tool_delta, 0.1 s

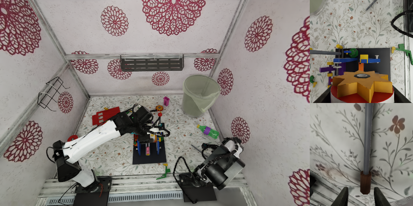R 394 847 233, -3 100 -2, 68 3 74, 38. L -14 639 317, 48 86 17, 5 16 -99, 72. Camera 884, 0 76 65, 100 0 0

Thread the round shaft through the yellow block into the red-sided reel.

R500508510497499501501 L500500500500500500459
